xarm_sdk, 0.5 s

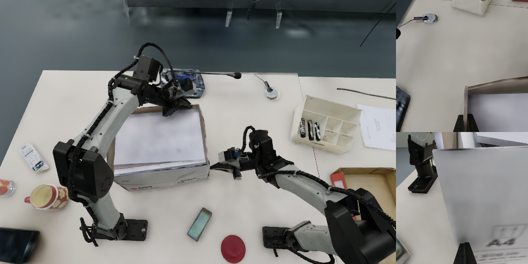R 216 -19 136, -16 95 -28, 99 15 -5, 0. L 417 77 210, 10 -79 -60, -99 -15 2, 4. Camera 58 26 835, 38 2 -92, 5 -100 0
right.set_servo_cartesian([215.9, -18.9, 136.1, -170.5, -73.8, 89.5])
right.set_gripper_position(0)
left.set_servo_cartesian([417.3, 77.5, 210.0, 177.7, -52.8, -79.7])
left.set_gripper_position(35)

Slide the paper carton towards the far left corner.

right.set_servo_cartesian([193.8, 1.1, 141.9, -182.1, -75.7, 104.4])
left.set_servo_cartesian([412.7, 76.5, 217.7, 177.5, -54.2, -81.1])
left.set_gripper_position(0)
